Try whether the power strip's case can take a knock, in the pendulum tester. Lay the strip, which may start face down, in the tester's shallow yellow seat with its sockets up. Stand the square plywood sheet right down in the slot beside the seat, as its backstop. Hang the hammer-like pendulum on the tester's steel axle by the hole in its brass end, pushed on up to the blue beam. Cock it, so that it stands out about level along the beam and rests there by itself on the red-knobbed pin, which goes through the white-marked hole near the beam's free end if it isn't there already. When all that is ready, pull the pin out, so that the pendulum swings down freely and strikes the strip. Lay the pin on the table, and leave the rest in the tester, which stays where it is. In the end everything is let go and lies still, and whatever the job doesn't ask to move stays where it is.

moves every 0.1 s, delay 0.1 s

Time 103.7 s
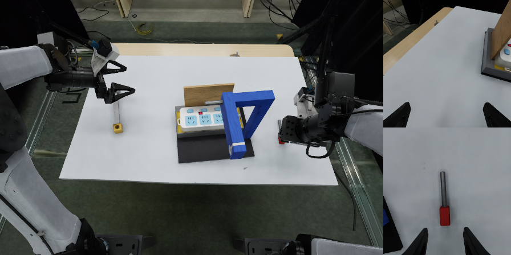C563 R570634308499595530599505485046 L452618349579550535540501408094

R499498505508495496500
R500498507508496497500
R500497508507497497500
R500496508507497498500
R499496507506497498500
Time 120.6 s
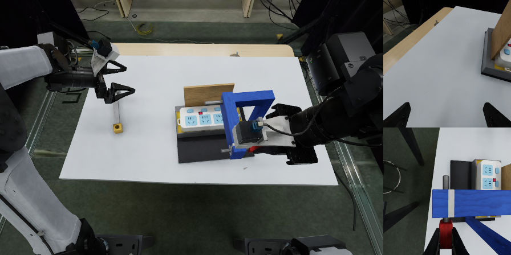C563 R532597285454589506489487599015 L452618349579550535540501408094

R494500500
R497500500
hold
hold
hold
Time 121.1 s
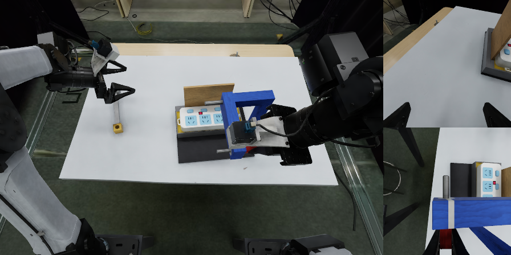C563 R530597284454589506489488599015 L452618349579550535540501408094

hold
hold
hold
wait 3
R501501501500500499532
R501501501500500500532
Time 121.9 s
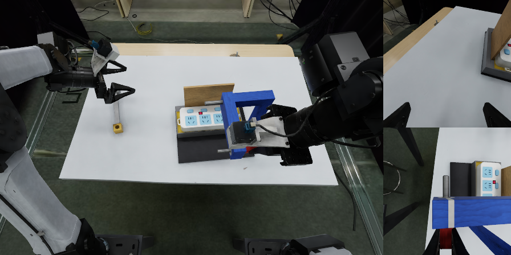C563 R530597284455589507489487599018 L452618349579550535540501408094

R500501501500500500524
hold
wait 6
R501499500 L500500500499499501500
R502497500 L499501499498498501500
R504494499 L498502498495495503495
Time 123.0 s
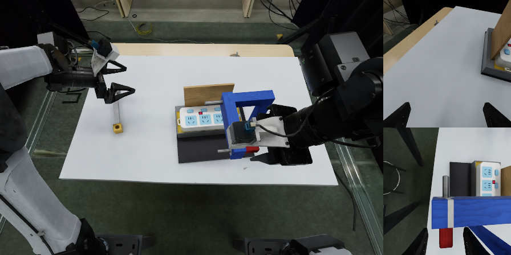C563 R530597284455589507489487599046 L452618349579550535540500409094

R506490499501500500500 L497503496492492504495
R507484498502499500500 L495503494489488506491
R509479498504499500500 L492499495488485508493
R509478497504498500500 L490497496488482510490
R508480496504498500500 L490499497487481511493
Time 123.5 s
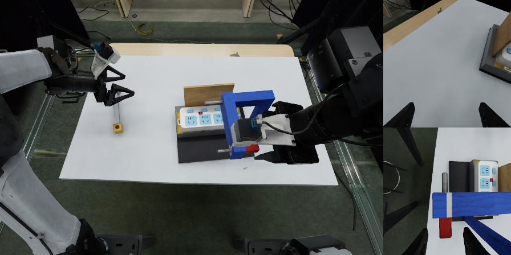C563 R532594284455589508490486598046 L450621346573558536551489414082

R506484496502498501500 L491502496485480511489
R505487496 L491504496484480511492
R503490497 L490504495484479511489
R501491497 L489504493483478511493
R500493498 L489504491483478511490
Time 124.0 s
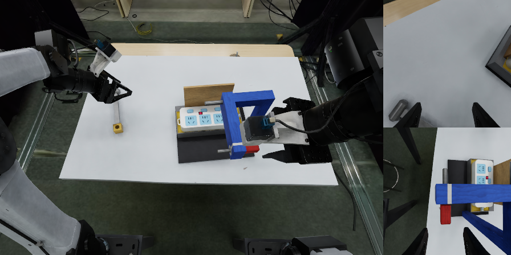C563 R535590284456589510490484598046 L448623344558572538570481431065

R500492499 L489504491483478511493
R500492499 L488504490482478512490
R499492500 L488503490482478512493
R499493500 L487500492483478512491
R499493500 L487497494485479512494
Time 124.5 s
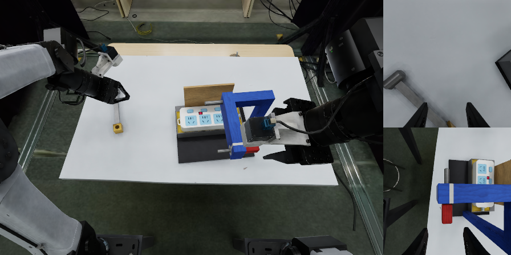C563 R535590283456589509489484598046 L445626339540586530586476455049

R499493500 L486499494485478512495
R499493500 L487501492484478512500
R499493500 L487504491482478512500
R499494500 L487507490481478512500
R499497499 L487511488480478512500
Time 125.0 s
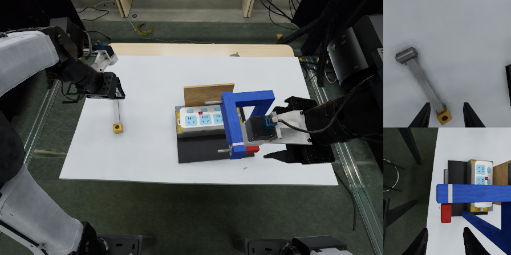C563 R535589283455589510489483598046 L442625337524595521596480481043

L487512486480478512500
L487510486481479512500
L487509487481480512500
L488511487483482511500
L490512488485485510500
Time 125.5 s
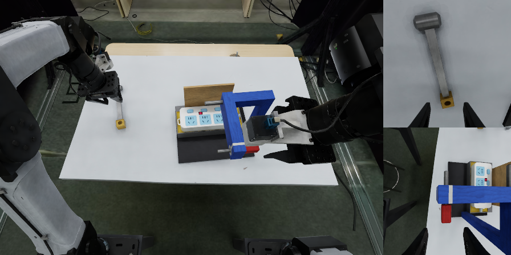C563 R534589283454588510489483598046 L439628335511599504599488508043

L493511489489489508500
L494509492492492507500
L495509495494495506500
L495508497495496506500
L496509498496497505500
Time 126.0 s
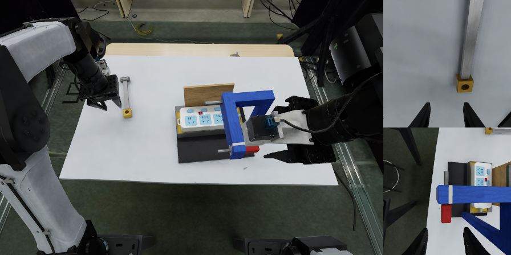C563 R534589283454588510489483598046 L438631332507600494598494521043

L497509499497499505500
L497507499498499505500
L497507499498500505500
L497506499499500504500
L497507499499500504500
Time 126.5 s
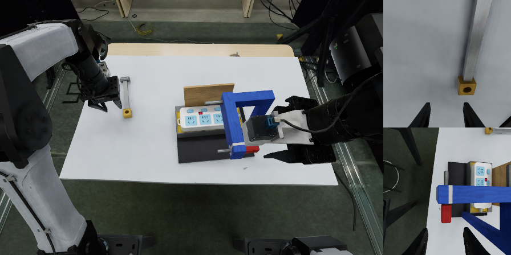C563 R534589283454588510489483598046 L438632332506600493597496523043

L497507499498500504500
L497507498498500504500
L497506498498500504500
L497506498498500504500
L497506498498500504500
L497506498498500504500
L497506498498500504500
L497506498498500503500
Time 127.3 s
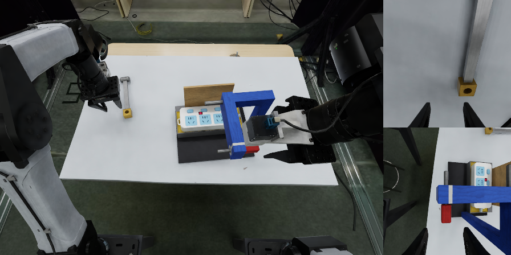C563 R534589283454588510489483598046 L438633332505600493597496523043

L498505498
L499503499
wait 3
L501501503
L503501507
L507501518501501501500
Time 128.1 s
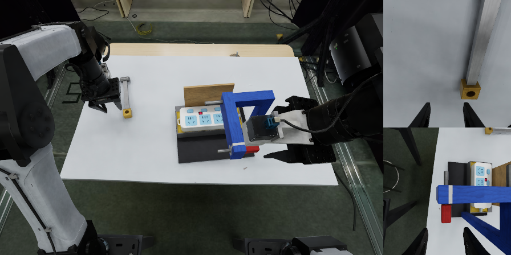C563 R534589283454588510489483598046 L437634332503600491597499523043

L510498528
L512496533502501501500
L511497530501501500500
L507497518
L504501510
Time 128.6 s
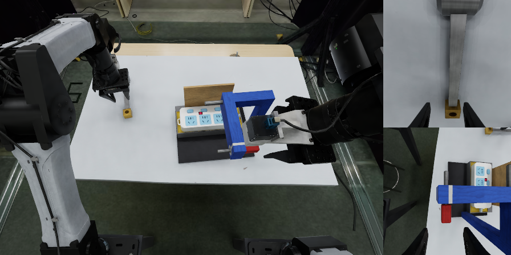C563 R534589283454588510489483598046 L442636344502600494598499521043

L504503506499500500500
L503502505
L502504503
L501504503
L500505504
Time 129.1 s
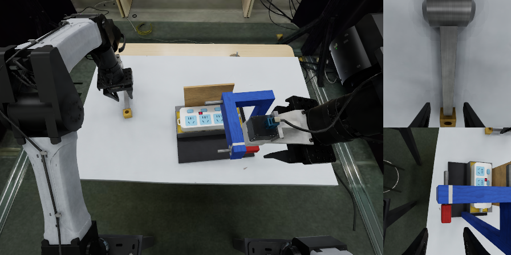C563 R534589283454588510489483598046 L443638346502600493598499520043

L500508503
L500511501
L500512500
L500509501
L500507501
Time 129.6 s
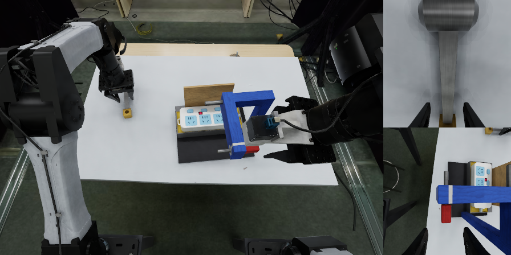C563 R534589283454588510489483598046 L443641346502600493598499521043

L500505501
L500504500
L500502500
L500502499
L500502499
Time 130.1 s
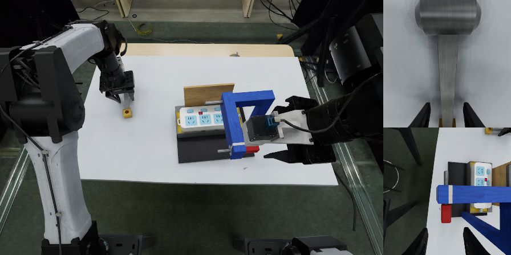C563 R534589283454588510489483598046 L443642346502600494598499521043

hold
hold
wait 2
L500501500500500500460
L500500500500500500460
L500500500500500500480
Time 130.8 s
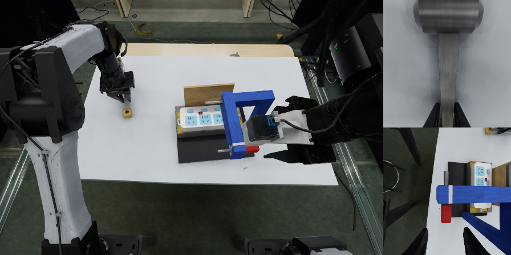C563 R534589283454588510489483598046 L443642346502600494598499521017

L499500500500500500487
L500500500500500500487
L500500500500500500487
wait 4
L500497500
L500495499
L500488497
L500481495
L501472492501501499490
L502463488503503498490
L506457485506506495490
L509451486510509493490
L513451491516513490490
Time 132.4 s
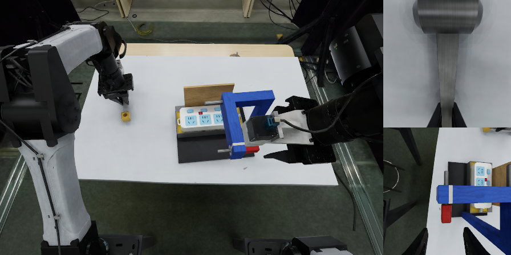C563 R534589283454588510489483598046 L443640341503600491598499519014

L516455496521516488490
L518461498524519487490
L519464502526520486490
L520464505527521486490
L521463507529521486490
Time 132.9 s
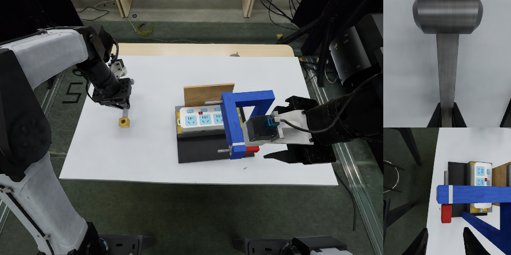C563 R534589283454588510489483598046 L448632332514599503599486500014

L520462508530521487490
L519461508531521487490
L519461508531521488490
L519460508532522488490
L519460508532522489490
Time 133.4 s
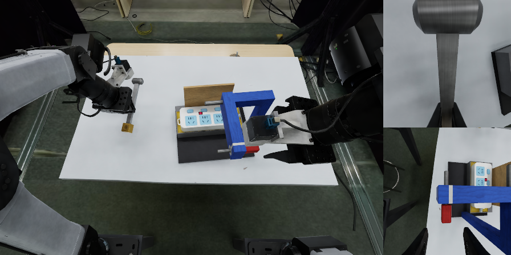C563 R534589283454588510489483598046 L455628326529594519594476474014

L519459508533522489490
L519458508533522490490
L520458507534522490490
L520457507534522490490
L520457506535523490490
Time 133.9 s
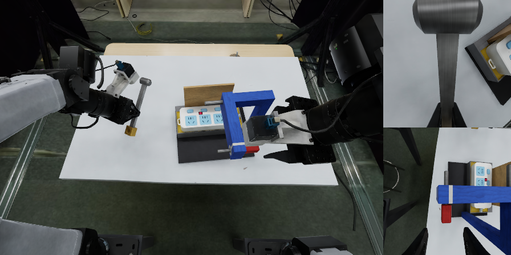C563 R534589283454588510489483598046 L460624322543584532583477448014

L520456506536523491490
L520455505536523492490
L521454504537522492490
L521453503537522492490
L520454502538522493490
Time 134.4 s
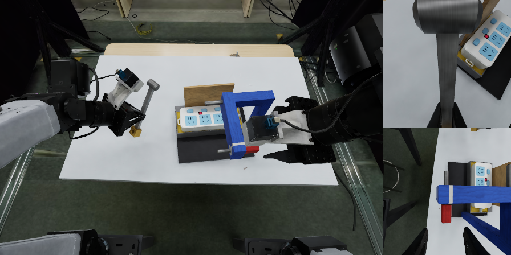C563 R534589283454588510489483598046 L466620318557572541567488427014

L520453502538522493490
L519453501538522493490
L519452500539522494490
L519452498539522494490
L519453496539522494490
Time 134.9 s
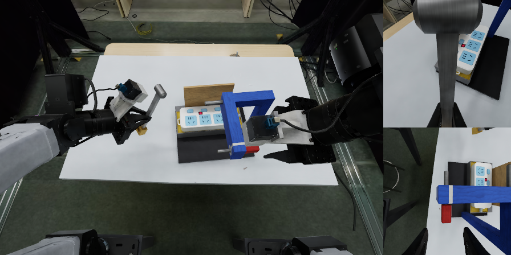C563 R534589283454588510489483598046 L471615314568557546551508414014

L520453495539522495490
L520453494540522495490
L520453493540522496490
L519453492540522496490
L520453490540522496490
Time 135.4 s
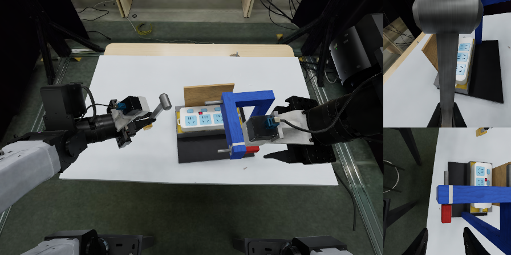C563 R534589283454588510489483598046 L476610311578542546534533412014

L521454488540522496490
L521455486540522496490
L520455485541521497490
L519456484541521497490
L518456483541520497490
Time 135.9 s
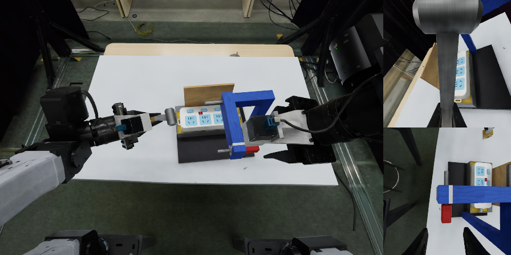C563 R534589283454588510489483598046 L481605308587527541519559421014

L518457483541520497490
L517458482541520498490
L517460481540520498490
L516463480539519498490
L516466480538518498490
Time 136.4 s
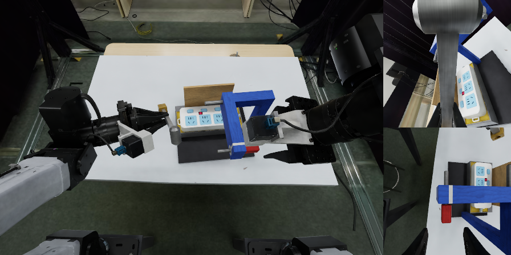C563 R534589283454588510489483598046 L487597304594514532507582443014

L516469480537518498490
L517472482534516499490
L518475484532514499490
L519480487527511499490
L519484491522508498490
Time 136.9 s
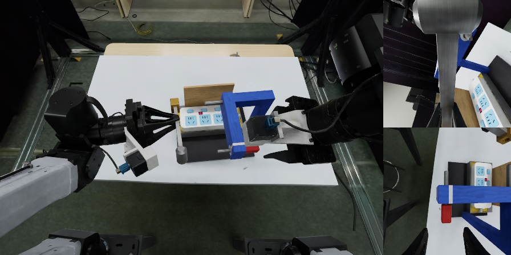C563 R534589283454588510489483598046 L494593298598506519500595469014

L515485494518506498490
L512486498515503498490
L509486500513501498490
L509487501512500498490
L508487502511500498490
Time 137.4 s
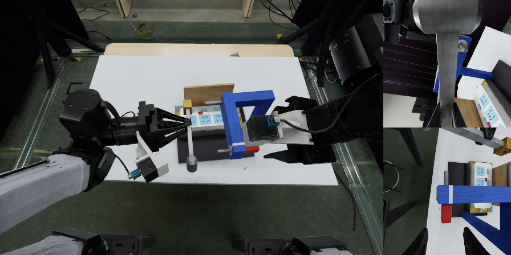C563 R534589283454588510489483598046 L500593296599505513498597478014

L508487502510500498490
L508487502510500498490
L505486502510500498490
L503484502510500498490
L501483502510500498490
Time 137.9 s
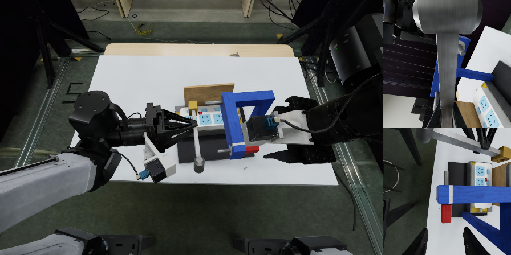C563 R534589283454588510489483598046 L503595297599505514498598478014

L502483501510501497490
L502483501510501497490
L502483500510501497490
L501482500509501497490
L501482500509501498490
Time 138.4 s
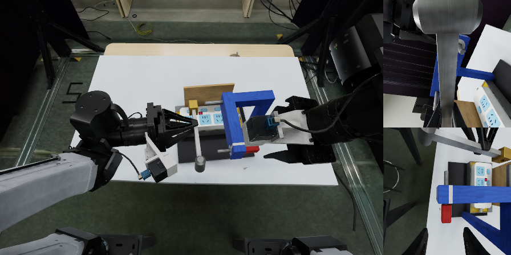C563 R534589283454588510489483598046 L503595297599505514498598479014

L501483500509501498490
L501483500509501498490
L501482500509501497490
L500482500509502497490
L500482500509502497490
L500482499509502497490
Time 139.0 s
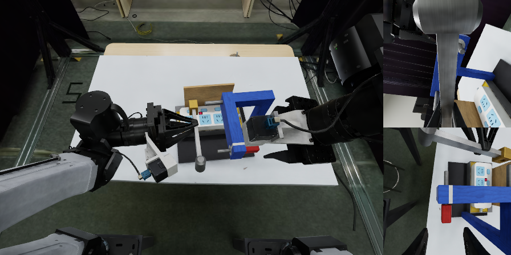C563 R534589283454588510489483598046 L503595297599505514498598479014

L500482499509502497490
L500482499509502497490
L500482499508502498490
L500483499508502498490
L500483499508502498490
L501481499509502497490
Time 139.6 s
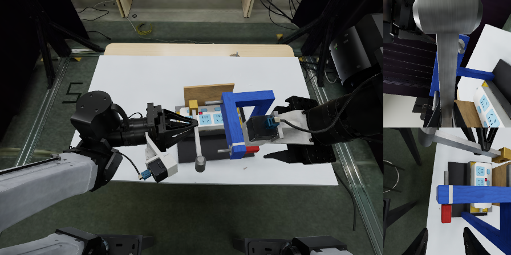C563 R534589283454588510489483598046 L503595297599506514498598479014

L501481500509502497490
L500481499509502497490
L500481500509502497490
L501481499509502497490
L501481499509502497490
L500481500509502497490
L500481499509502497490
L500481499509502497490
L501481500509502497490
L501481499509502497490
L500481499509502497490
L500481500509502497490
L500481500509502497490
L500481500509502497490
L501481500509502497490
L501481499509502497490
L500482499509502497490
L500483499508502498490
L500484499507502498490
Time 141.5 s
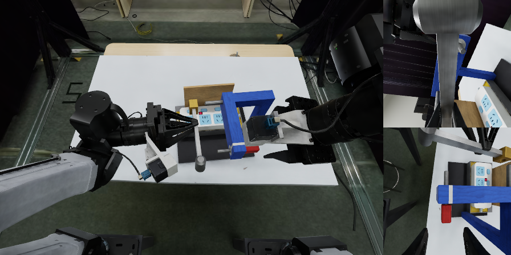C563 R534589283454588510489483598046 L503594297599505515498598481014

L500484499507502498490
L500484499507502498490
L500484499507502498490
L500484499507502498490
L501484499507502498490
L501485499507501498490
L500487500506501498490
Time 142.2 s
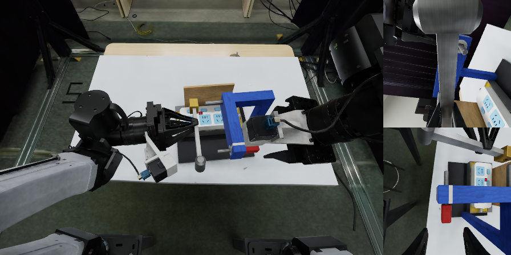C563 R534589283454588510489483598046 L503593297599504514498598482014

L500490500505500499490
L500492500504500499490
L500492500504500499490
L500493500503500499490
L500493501503500499490
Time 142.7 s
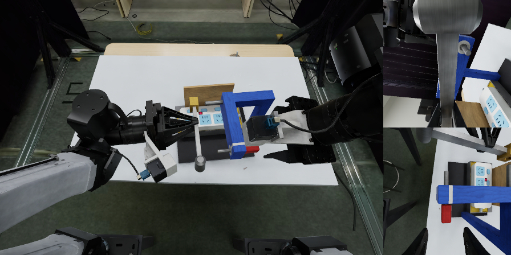C563 R534589283454588510489483598046 L503592297599503514499599484014

L500493500503500499490
L500493501503500499490
L500493501503500499490
L500493500503500499490
L500493500503500499490
L500493500503500499490
L500493501503500499490
L500493501503500499490
L500493501503500499490
L500493501503500499490
L500494501503500499490
L500494500
L500496500
L500497500
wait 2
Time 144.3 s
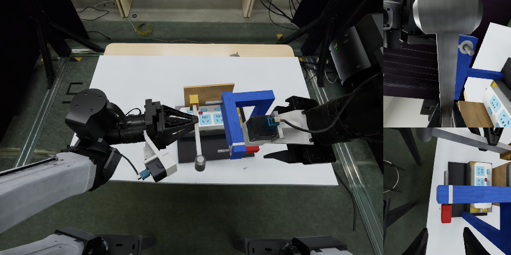C563 R534589283454588510489483598046 L503591297599502514500599487014

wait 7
L503501501500499500490
L505501502500498500490
L507501503500497500490
L508501503500496501490
L506502504499496501490
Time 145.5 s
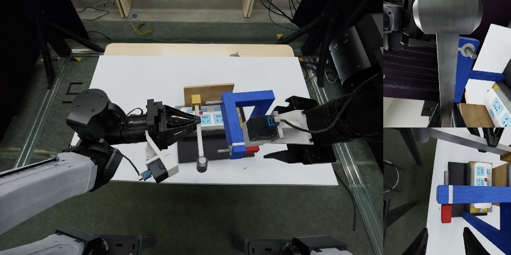C563 R534589283454588510489483598046 L505590296599502513500599487014

L505502504499496501490
L503503503499498501490
L502504501
L501504501
L501504501
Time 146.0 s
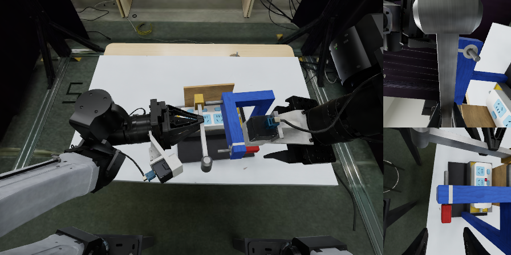C563 R534589283454588510489483598046 L506590296599502514500599488014

L501504501
L501504501
L501504501
L501504501
L501504501
L500503502
L500502501
hold
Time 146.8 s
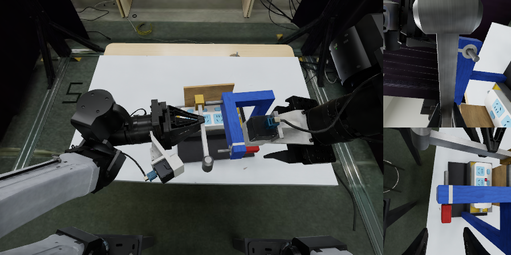C563 R534589283454588510489483598046 L506590297599502515500599487014

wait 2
L501501500
L502501500
L503501499
L505501499
L506502500
